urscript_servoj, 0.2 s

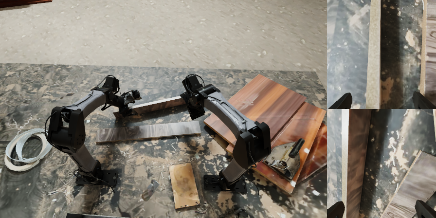R joints 30 96 83 -56 8 91, 345 -138 147, 36 6 -93, -82 -45 -34, 92. L joints -9 101 69 -37 36 57, 361 163 88, 18 -61 -77, -96 -29 1, 79. Camera -116 -23 897, 51 2 -86, 4 -100 0
servoj([0.5194, 1.6816, 1.4524, -0.9772, 0.1341, 1.5800]) # right
rq_move(0) # right
servoj([-0.1562, 1.7608, 1.1973, -0.6518, 0.6256, 0.9982]) # left
rq_move(35) # left

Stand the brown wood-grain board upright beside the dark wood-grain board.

rq_move(2) # right
servoj([-0.2309, 1.6417, 1.2548, -0.8056, 0.5337, 0.9841]) # left
